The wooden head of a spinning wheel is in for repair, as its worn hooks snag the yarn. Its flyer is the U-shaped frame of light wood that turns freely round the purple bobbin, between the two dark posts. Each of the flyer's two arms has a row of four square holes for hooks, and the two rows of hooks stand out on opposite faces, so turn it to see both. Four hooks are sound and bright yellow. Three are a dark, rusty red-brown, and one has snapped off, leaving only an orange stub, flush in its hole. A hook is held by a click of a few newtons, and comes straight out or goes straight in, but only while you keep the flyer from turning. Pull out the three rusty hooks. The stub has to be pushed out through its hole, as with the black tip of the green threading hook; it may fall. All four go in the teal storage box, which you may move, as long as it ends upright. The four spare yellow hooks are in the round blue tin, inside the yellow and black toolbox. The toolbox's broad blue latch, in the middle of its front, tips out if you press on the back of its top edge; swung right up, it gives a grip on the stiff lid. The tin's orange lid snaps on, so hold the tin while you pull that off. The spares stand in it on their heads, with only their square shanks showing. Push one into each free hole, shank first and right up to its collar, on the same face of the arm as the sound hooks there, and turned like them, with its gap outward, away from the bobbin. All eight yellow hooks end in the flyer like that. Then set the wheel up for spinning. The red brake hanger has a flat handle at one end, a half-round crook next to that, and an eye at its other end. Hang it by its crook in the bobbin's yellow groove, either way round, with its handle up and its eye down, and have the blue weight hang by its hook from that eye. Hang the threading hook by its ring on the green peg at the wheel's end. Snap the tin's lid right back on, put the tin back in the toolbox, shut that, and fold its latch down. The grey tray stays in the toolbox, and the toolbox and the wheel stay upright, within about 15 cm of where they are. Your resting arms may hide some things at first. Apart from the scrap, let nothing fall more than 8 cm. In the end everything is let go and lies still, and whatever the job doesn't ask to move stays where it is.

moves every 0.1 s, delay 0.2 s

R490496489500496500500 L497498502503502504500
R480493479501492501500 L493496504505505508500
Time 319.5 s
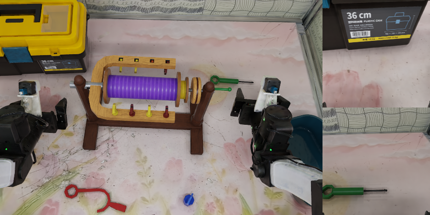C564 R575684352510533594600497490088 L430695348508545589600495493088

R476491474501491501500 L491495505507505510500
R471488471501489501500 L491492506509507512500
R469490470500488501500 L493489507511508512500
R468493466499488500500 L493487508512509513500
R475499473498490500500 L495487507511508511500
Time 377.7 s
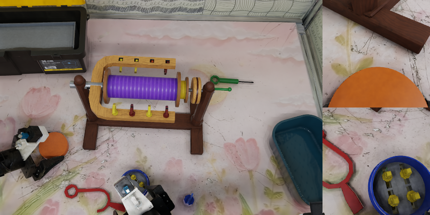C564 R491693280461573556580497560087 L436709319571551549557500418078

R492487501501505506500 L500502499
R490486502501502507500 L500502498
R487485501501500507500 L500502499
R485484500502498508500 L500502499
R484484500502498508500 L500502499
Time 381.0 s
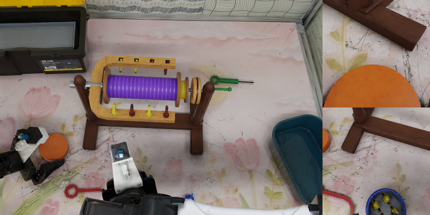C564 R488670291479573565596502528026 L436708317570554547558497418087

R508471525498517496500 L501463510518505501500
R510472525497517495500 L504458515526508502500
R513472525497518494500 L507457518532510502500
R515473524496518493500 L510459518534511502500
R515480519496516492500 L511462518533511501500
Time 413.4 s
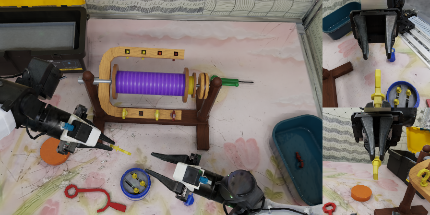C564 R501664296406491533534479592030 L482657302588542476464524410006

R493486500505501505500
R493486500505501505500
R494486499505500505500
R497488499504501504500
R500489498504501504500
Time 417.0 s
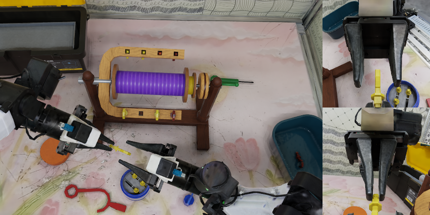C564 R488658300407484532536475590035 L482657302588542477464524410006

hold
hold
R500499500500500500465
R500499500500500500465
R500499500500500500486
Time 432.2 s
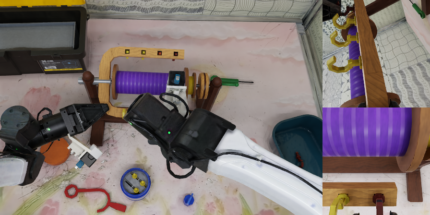C564 R514661321502580560600499497025 L476667330591498542484590540019

R503503504
R503501502
R503500502
R504500501
R504500501
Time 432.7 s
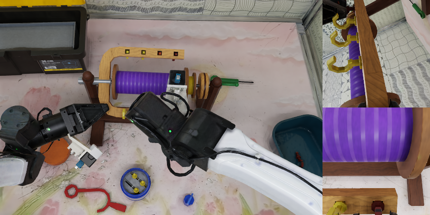C564 R515663323502579561600500496025 L476667330591498542484590540019

R504500501
R504499501
R503498501
R502497501
R502496501
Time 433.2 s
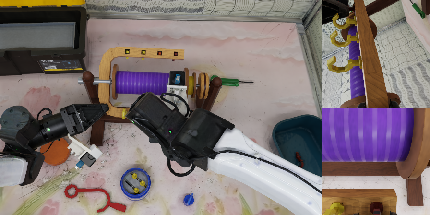C564 R515664323503579561600499497025 L476667330591498542484590540019

R501496500
R501498500
hold
hold
hold
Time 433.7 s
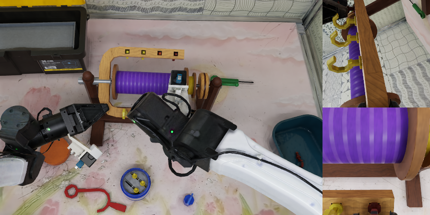C564 R515663323503579562600499497025 L476667330591498542484590540019

R500500500500500500475
R500500500500500500475
R500500500500500500491
hold
hold
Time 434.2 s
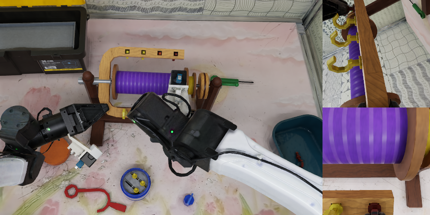C564 R516663323503579562600499496005 L476667330591498542484590540019

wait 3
R500496497
R499491494
R499484491
R501478489
R500466483
R501459478
R501468482
R505483487
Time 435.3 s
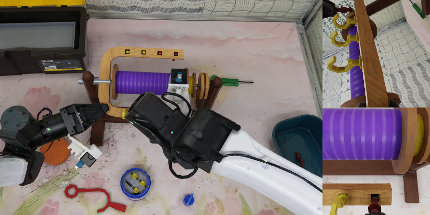C564 R515656321502578562600499497005 L476667330591498542484590540019

R507497492498502498497
R504500495
R501499497
R500498497
R499498498
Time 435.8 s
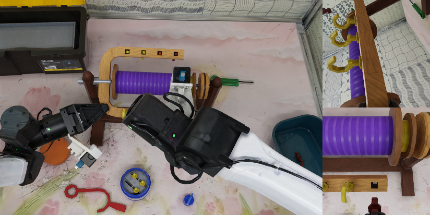C564 R516650317503578562600499496005 L476667330591498542484590540019

R499497499
R499498500
hold
hold
hold
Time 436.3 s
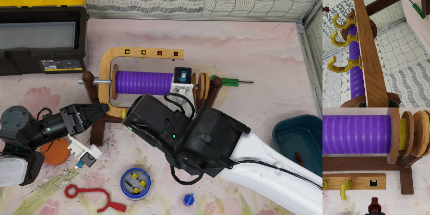C564 R516650317503579562600500496005 L476667330591498542484590540019

R514500499499500500497 L500500500500500500538
R529500498498500500497 L500500500500500500538
R534501497 L500500500500500500530
R540503496496499500497
R539508495494497499497
R541513494492496498497
R528512495493496499497
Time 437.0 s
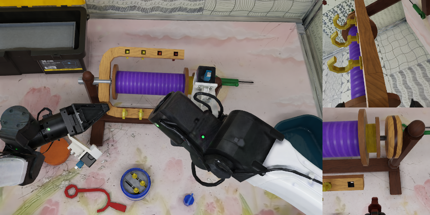C564 R527647316504578562600501493004 L476667330591498541484590540056

R527513494493495500497 L489500496
R529516494493495499497 L478500491
R537518494493495499497 L469501486
R525513495495495501497 L476504486
R523513496495494502497 L489498486493502500500
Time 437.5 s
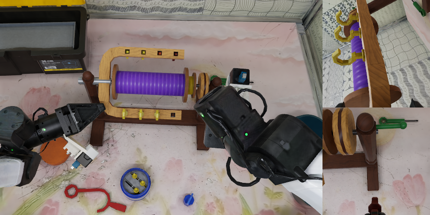C564 R543650315506581558600499491004 L472665329590497543484590541056

R524517497494493502497 L497491487488502500500
R532521497494494501497 L499485488483500500500
R521516498495493502497 L499493493483499500500
R518514499496491502497 L501498498479498501500
R521516500496491503497 L503501501475497501500
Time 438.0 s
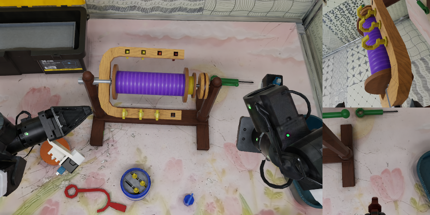C564 R560654313508584553599498489004 L468658324591498542484590540056

R530520499496493502497 L505494501474496501500
R519515499497492503497 L505496501479497501500
R516514501498490503497 L504500500477496502500
R519516503498490503497 L504502500475495502500
R529520501497491503497 L506495498475495502500
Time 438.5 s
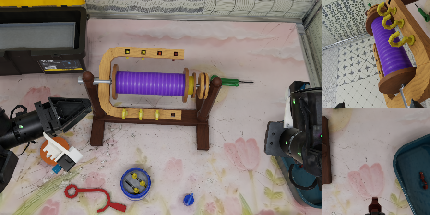C564 R573658311508587549599497488004 L469651323590505543483596524056

R519515502499491503497 L504496498481496502500
R517516504500489504497 L503501498480495503500
R519519505500489504497 L504505497478495505500
R528523504499491504497 L506500495478494505500
R519519506499491503497 L504499496483495504500
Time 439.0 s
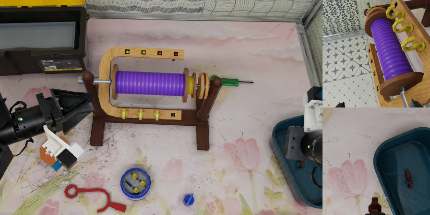C564 R586663310508589545599497488004 L471647323588516544480598503056

R517520507500490503497 L503504495482494506500
R521522507501490503497 L503508494481493507500
R529527504500492504497 L505506493480493508500
R521522505501493504497 L503507495484494507500
R516525507502492503497 L502510494484493509500
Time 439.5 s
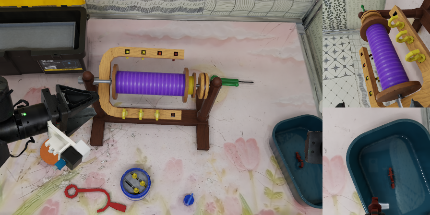C564 R599670308507591540599497489004 L474644320585529544475596485056

R516529507503492503497 L503514493482493510500
R518533506502493504497 L505513492482493511500
R515540506503494503497 L505516491480491513500
R507543508504494502497 L505521489479490516500
R501535508505494502497 L503521491482491514500
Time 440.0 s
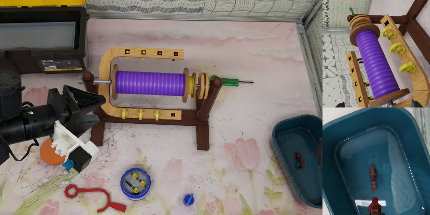C564 R609680308505593536600498491004 L477643317580543542467589470056

R501535509506496502497 L501523491482490516500
R501537510506497502497 L501525490481489518500
R499533508506497503497 L501520491485491515500
R498521508505497503497 L501521490484490516500
R499507509506497502497 L500523488483489518500
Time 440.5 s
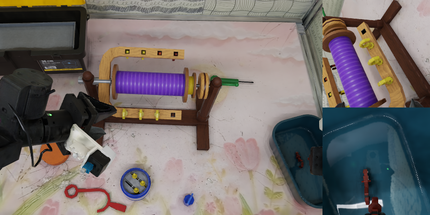C564 R610695307504594535600498493005 L481647312568564536456575452056

R498503508506497502497 L505524485481489520500
R495505505505497503497 L504527484481488522500
R494505503504497504497 L502531483482488524500
R493506502503497504497 L501533482483488526500
R494505502503498504497 L500536482485488528500
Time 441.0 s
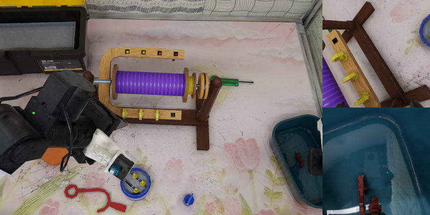C564 R611697309505593537600497494005 L485653307551582527447554435056

R496503502502499503497 L500538483488489529500
R497502501 L498542484492490530500
L498544486495492530500
L497542489498493529500
L496536493501495525500
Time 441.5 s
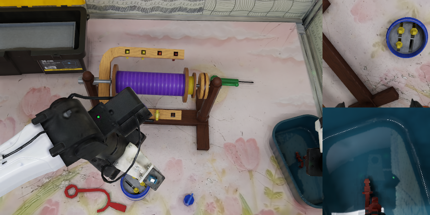C564 R610698310502592540600500496005 L490666300520597516439525424056

L495529495502496522500
L494519497502497516500
L495516498502498514500
L494514498502498513500
L495515497501499513500
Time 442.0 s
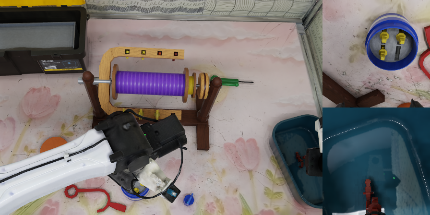C564 R610698310501591540600500496005 L492678297496599515438509422056

L495515496501499512500
L494513496501499511500
L494512497501499511500
L494512497500500511500
L494512497500500511500
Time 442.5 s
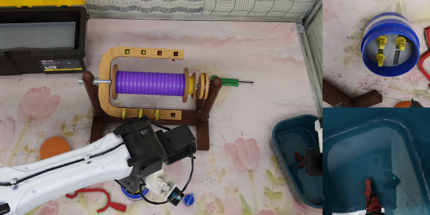C564 R610698310501591540600500496005 L493682296488598517438506422056

L493509497500500509500
L493506497500500508500
L493504498500500507500
L493504498500500507500
L492505497500500507500
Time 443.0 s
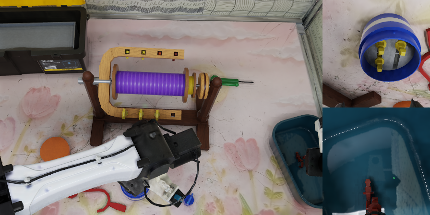C564 R610698310501591540600500496005 L493684296484597517438503422056

L492505497500500507500
L493504497499500506500
L495502499499500504500
L497500500
hold
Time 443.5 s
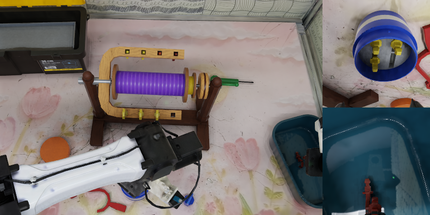C564 R610698310502592540600500496005 L492685295479596517438500422056

hold
hold
hold
hold
L502510502500502500460
L502518503500504500460
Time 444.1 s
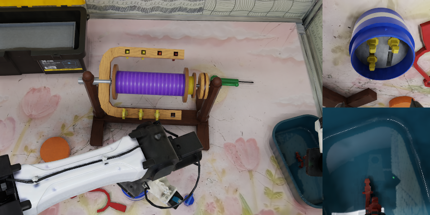C564 R610698310502592540600500496005 L491685295478596516438499422056

L502519503500504500476
L501523502500504500500
L502521503501503500500
L502520503501503500500
L502518503
